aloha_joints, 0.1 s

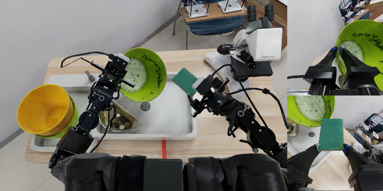R joints 1 55 -20 121 33 6 -27, 317 -111 244, 72 45 -53, 66 -69 30, 55. L joints -24 -41 24 109 -16 3 40, 413 161 295, 93 -16 -34, -32 -82 -48, 4. Camera -4 10 864, 43 9 -90, 2 -100 -9
[-0.410, -0.717, 0.412, 1.900, -0.280, 0.059, 0.694, 0.04, 0.023, 0.967, -0.344, 2.105, 0.570, 0.110, -0.465, 0.54]

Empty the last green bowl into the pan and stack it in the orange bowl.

[-0.392, -0.659, 0.485, 1.961, -0.123, 0.165, 0.708, 0.00, 0.265, 0.876, -0.435, 2.115, 0.640, 0.180, -0.700, 0.13]
